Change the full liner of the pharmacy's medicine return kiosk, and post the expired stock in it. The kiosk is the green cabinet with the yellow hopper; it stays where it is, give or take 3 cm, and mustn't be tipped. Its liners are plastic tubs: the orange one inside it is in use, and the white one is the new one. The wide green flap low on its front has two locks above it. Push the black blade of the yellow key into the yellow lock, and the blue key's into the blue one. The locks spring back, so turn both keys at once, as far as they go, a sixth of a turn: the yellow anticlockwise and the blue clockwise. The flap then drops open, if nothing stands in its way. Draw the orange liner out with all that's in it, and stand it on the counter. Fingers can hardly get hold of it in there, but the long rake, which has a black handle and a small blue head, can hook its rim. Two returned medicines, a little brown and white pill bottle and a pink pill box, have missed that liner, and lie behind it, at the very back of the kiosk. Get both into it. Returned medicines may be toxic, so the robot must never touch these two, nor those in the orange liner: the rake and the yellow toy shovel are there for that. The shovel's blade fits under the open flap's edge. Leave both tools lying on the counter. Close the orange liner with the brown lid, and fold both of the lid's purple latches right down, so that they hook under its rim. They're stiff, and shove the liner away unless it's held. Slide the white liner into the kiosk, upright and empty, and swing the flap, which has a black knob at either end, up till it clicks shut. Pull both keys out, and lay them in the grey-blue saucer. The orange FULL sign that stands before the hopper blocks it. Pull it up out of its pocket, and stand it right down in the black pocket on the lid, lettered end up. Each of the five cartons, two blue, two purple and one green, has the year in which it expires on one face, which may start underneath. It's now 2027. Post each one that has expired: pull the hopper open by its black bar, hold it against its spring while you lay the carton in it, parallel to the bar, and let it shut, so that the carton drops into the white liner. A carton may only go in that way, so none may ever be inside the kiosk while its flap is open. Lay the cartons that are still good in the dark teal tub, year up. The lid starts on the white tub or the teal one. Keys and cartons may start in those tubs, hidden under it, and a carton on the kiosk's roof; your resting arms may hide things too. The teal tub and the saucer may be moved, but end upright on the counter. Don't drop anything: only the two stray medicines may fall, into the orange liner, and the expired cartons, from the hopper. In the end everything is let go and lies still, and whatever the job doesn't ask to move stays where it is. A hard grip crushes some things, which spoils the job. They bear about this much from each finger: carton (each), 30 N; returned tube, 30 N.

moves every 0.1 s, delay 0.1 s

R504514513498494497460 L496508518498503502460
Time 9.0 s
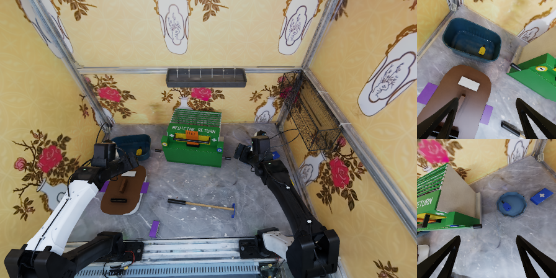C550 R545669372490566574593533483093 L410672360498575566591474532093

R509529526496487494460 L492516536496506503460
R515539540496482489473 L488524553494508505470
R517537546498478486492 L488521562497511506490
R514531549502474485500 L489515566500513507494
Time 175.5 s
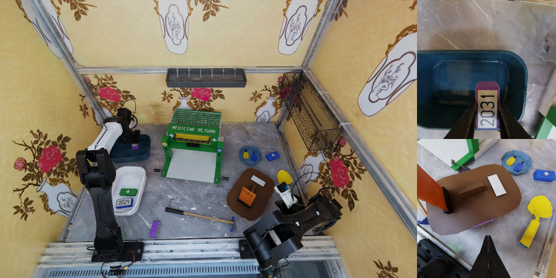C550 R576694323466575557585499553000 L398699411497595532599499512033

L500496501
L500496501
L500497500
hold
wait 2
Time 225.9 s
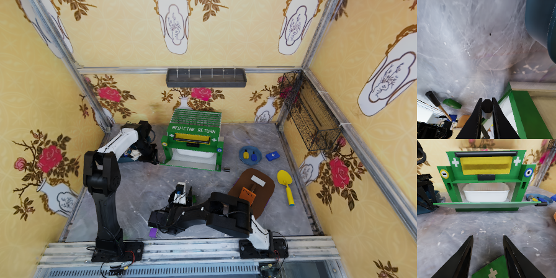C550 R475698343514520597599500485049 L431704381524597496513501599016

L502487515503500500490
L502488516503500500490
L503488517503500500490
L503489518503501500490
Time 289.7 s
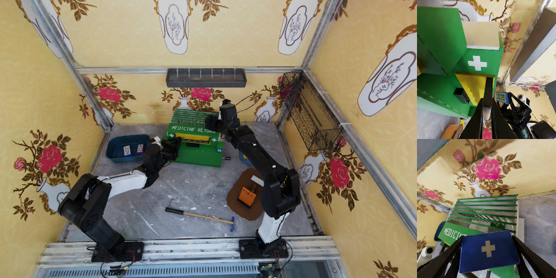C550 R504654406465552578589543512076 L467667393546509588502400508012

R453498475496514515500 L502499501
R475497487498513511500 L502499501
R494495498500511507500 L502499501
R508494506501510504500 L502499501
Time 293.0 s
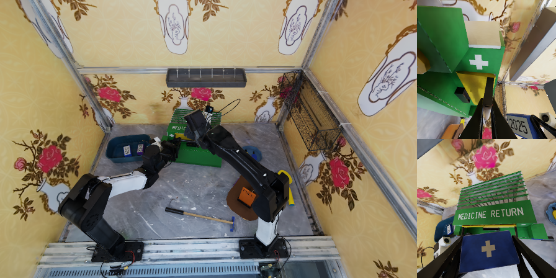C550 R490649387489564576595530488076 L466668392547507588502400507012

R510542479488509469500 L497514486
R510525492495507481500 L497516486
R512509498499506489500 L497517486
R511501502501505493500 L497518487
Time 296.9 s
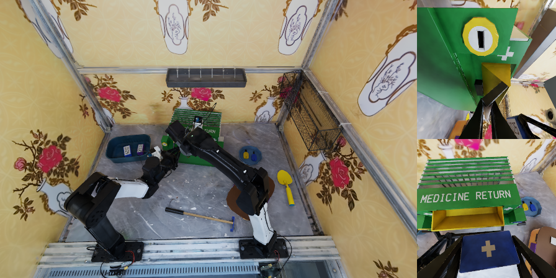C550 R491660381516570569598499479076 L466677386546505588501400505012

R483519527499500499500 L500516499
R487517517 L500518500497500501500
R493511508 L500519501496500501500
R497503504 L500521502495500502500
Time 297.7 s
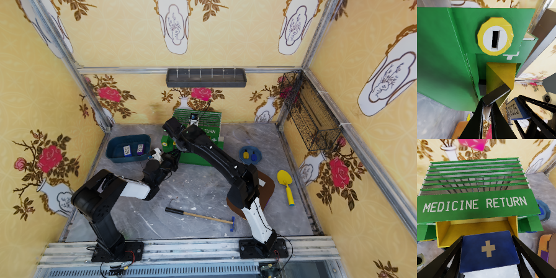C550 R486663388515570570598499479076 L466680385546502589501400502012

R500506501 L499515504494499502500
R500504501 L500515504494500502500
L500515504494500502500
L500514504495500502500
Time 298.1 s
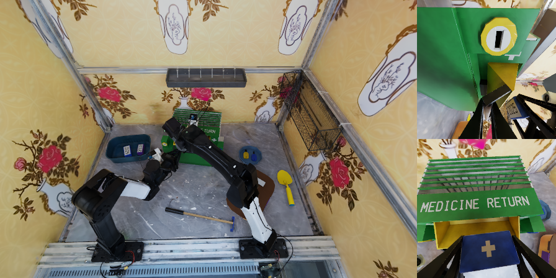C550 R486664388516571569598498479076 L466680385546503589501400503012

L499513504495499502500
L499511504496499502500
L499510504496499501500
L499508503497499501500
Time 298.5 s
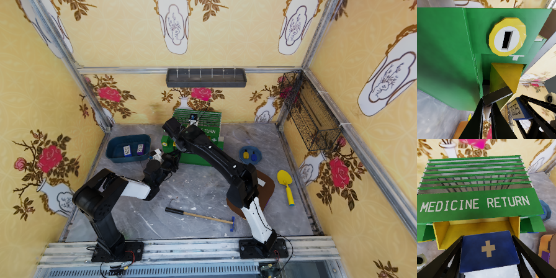C550 R486664388516571569598498479076 L466682386546504589501400504012

L500506503
L500503502
hold
L500498501
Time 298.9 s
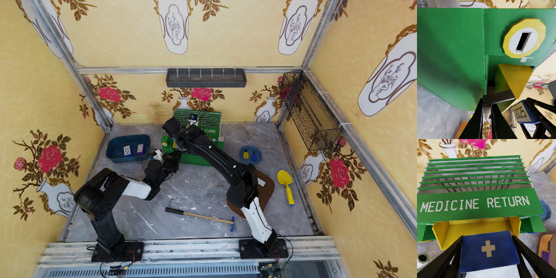C550 R486664388516571569598498479076 L466684386546508589502400507012

L500497500
L500496500
L500496500
L500497500
L501497500
L500496500
L500497500
R504505503 L500497500
R508509506 L500497500
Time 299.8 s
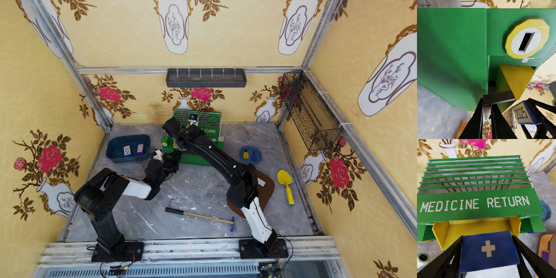C550 R486664388516571569598498479076 L466685386546508589502400508012

R509513508 L500497500
R507509508 L500497500
R502501506503499502500 L501497500
R499498504504498503500 L500497500
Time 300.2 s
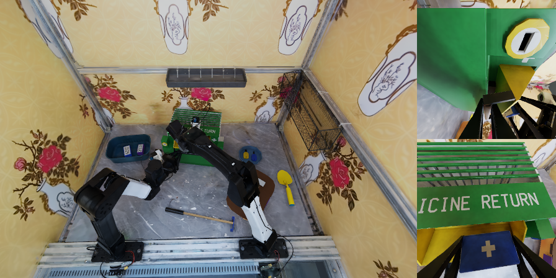C550 R489672391519572567597495478076 L466685386546508589502400508012

R499497502504498503500 L500497500
R500496501503499503500 L500497500
R499491502504499504500 L500497500
R497489503503499503500 L500497500
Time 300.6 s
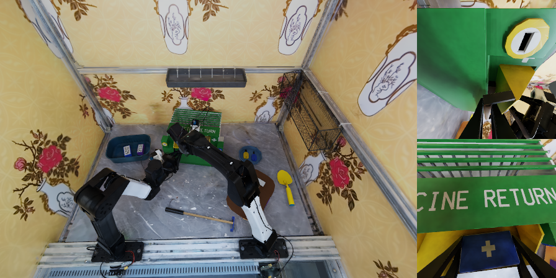C550 R488677392518572567598494479076 L466685386546508589502400508012

R498489501503499503515 L500497500
R499488500502499502515 L500497500
R499488500502500502510 L500497500
R500489499 L500497500
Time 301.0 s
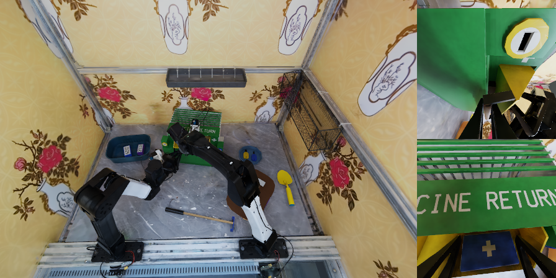C550 R487677393517571568598496479090 L466685386546508589503400508012

R500489499 L500497500
R500490499 L500497500
R503474487 L500497500
R505458476502500500500 L500497500
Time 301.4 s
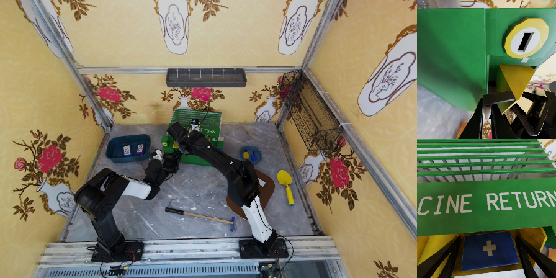C550 R487676393517571568598496479090 L466685386546508589503400508012

R505455475 L500497500
R503456478502500502500 L500497500
R503470485 L500497500
R506486490 L500497500
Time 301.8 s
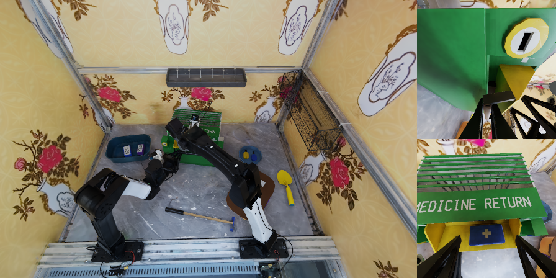C550 R487665389515571569598498481090 L466685386546508589503400508012

R506495492 L500497500
R504495494 L500497500
R503495495 L500497500
R502494495 L500497500
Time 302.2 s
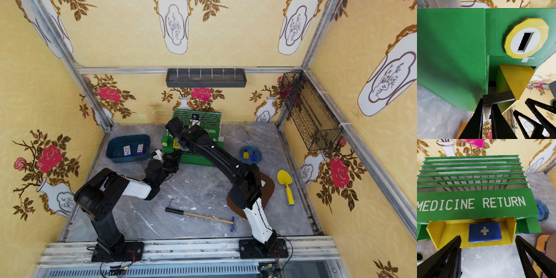C550 R488664388516571568598497480090 L466685386546508589503400508012

R502494496 L500497500
R502494497 L500497500
R502496498 L500497500
R502499499 L500497500
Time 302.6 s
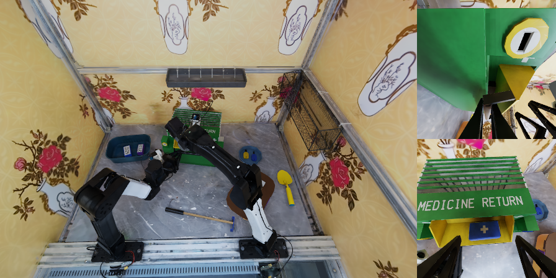C550 R488663387516571569598498480090 L466685386546508589503400508012

R501502500 L500497500
R500504500 L500497500
R500503500 L500497500
R499502500 L499498500
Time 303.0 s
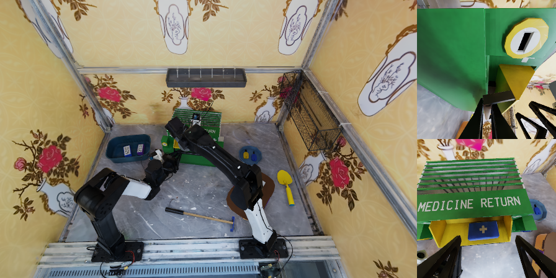C550 R489663387516571569598498479090 L466685386546508589503400508012

L499497500
L500497500
L500497500
R503494511498497501500 L500493498
R508488520496494501500 L499489497
R512483535498481505500 L500486496
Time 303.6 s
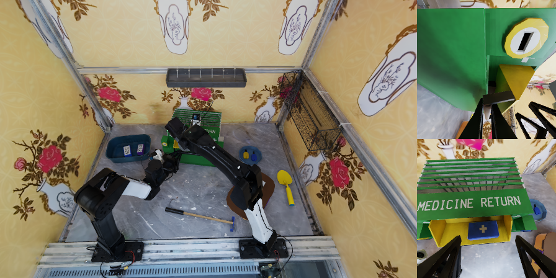C550 R489661387515570569598498480091 L466685386546508589503400508012

R518489548500470507500 L499482496
R525505548498461504500 L499481497
R523499546499455504500 L500481498
R518487546504456502500 L500483500
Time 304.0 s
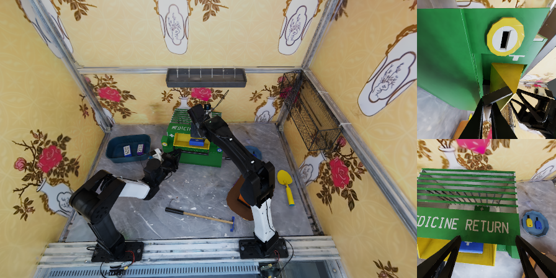C550 R502661400500575567600501498091 L466681386546506589503400506012

R515482545507458500500 L500486501
R503484531507469499500 L500491501497500500500
R492493520506478499500 L500496501496500500500
R486507510501485499500 L500502499495500500500
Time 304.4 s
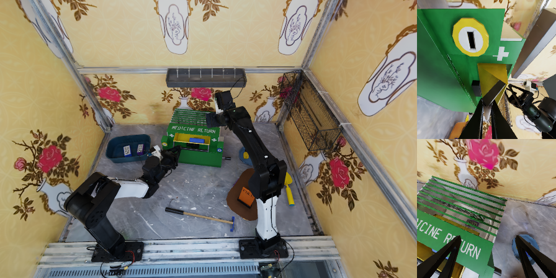C550 R513654412482571568597501525091 L466675386545503589502400503012

R483512506499489500500 L500505498495501501500
R486511507499492501500 L500507497494501501500
R488509507500494501500 L500508497494501501500
R489508507500494502500 L500508497495501500500
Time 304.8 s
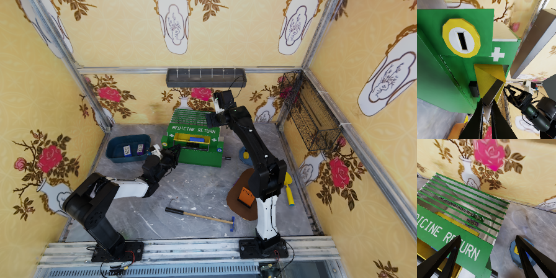C550 R512654412479571567595499532091 L466674387545504589502400503012

R490507506500496501500 L500507497496501500500
R493503505500497501500 L500506498497501500500
R497499503 L500505498
R499496501 L500504498
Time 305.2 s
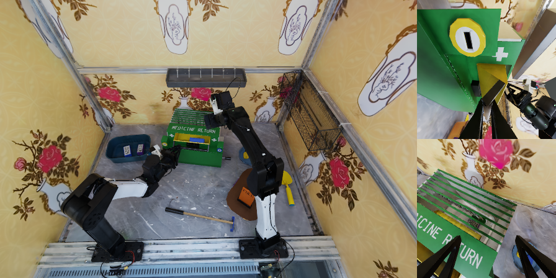C550 R509657414476572565593500536091 L466675386545507589503400506012

R501497500 L501503498
R502498500 L501503498
R502498499 L501503498
R502498500 L500503498
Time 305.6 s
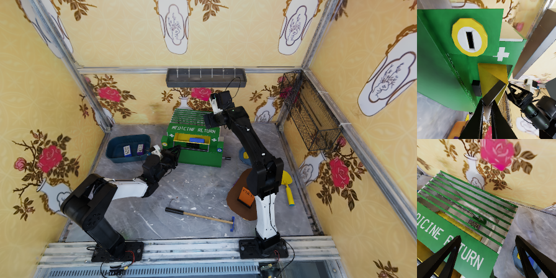C550 R509657414475572565593500536091 L466675386545507589503400507012

R502498500 L500502499
R502498499
R501498499
R501498499
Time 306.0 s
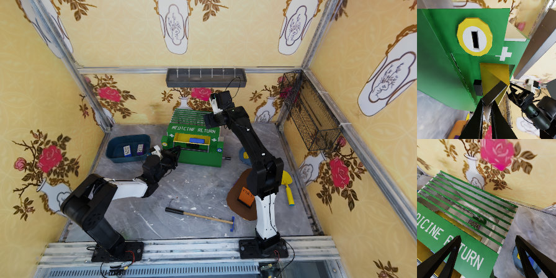C550 R509657414475572565593500536091 L466676386546508589503400508012

R501498499
R501498499
R500498499
L502493502501501500500
L504488504
R501498499 L504483508
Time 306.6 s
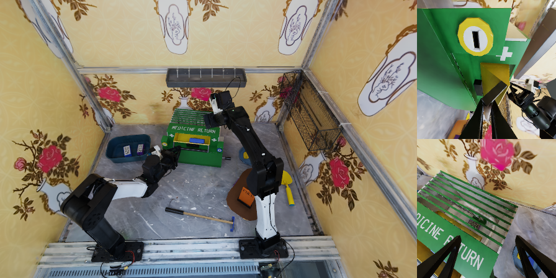C550 R509657414475572565593500536091 L466676386546508588503400508012

L505478511
L505475514
L507476516
L507486518499502501500
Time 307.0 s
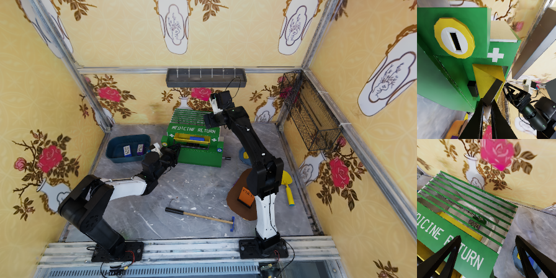C550 R509657414475571565593500536091 L466672388546508588502400508012

L507496520497501502500
L504495515499500501500
L502492510500499501500
L500496506500498501522
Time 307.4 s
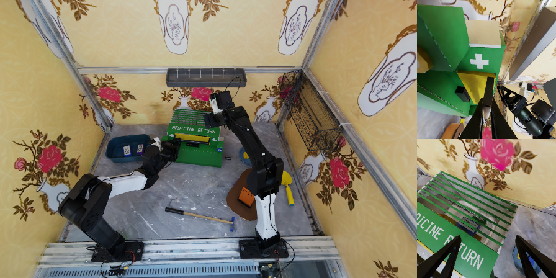C550 R509657414475572565593500536091 L466667392547507588502400507012

L500497506500498501522
L499494506501498500513
L499489507503498499500
L499489507503498499500
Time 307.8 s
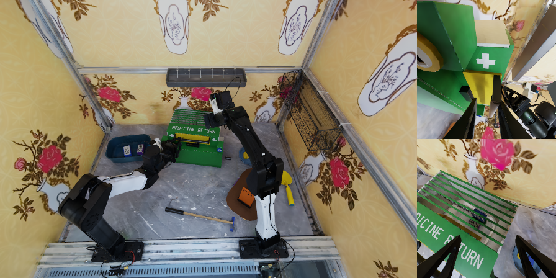C550 R509657414475572565593500536091 L467670392547510587504401510033

L500489507503498499500
L493493488502499499500
L485498470501500500500
L476491458502499499500
L471485455503498499500
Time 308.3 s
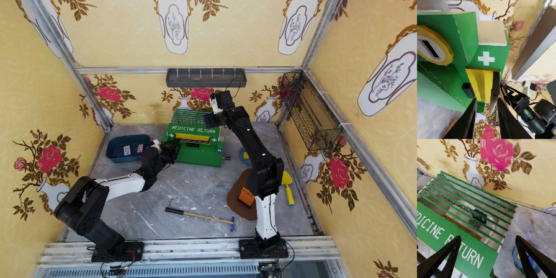C550 R509656414475571565593500536091 L464670387548511587504401510034

L481481473504497498500
L489483487504498498500
L495493498503498499500
L495499500
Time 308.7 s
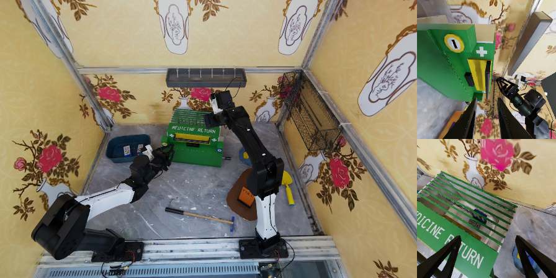C550 R509656414475571565593500536091 L460666378548509587503400508034

L496498499502498499500
L496498499
L496496499502498499500
L497493500502498498500
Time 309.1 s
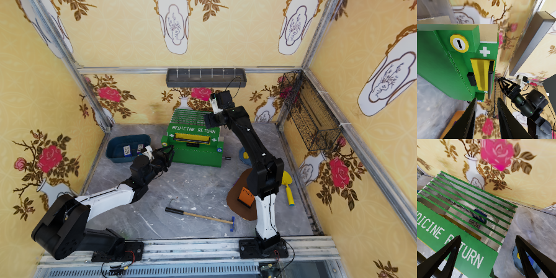C550 R509656414475571565593500536091 L460667378548510587504401509034

L498492501503498498500
L498493500
L498494500
L499497500
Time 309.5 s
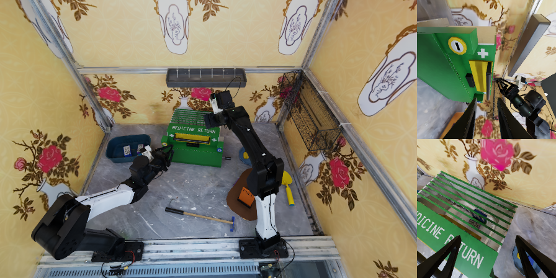C550 R509656414475571565593500536091 L459666378546508588503400507034

L500498500
hold
hold
hold
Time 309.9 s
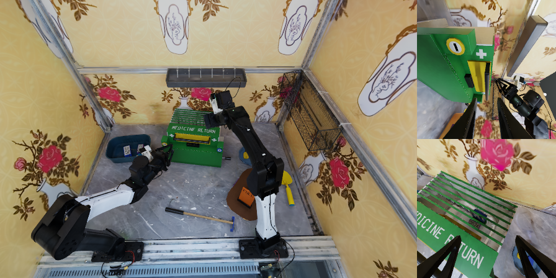C550 R509656414475571565593500536091 L459665378546507589503400507034

hold
hold
hold
hold
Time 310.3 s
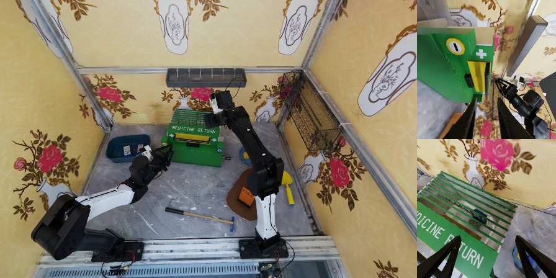C550 R509656414475571565593500536091 L459665378546507589502400507034

hold
hold
hold
hold
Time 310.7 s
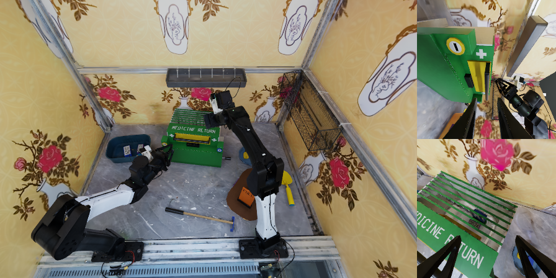C550 R509656414475571565593500536091 L459665378546507589502400507034

hold
hold
hold
hold
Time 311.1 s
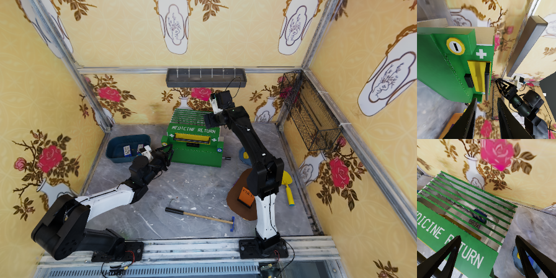C550 R509656414475571565593500536091 L459665378546507589502400507034

done
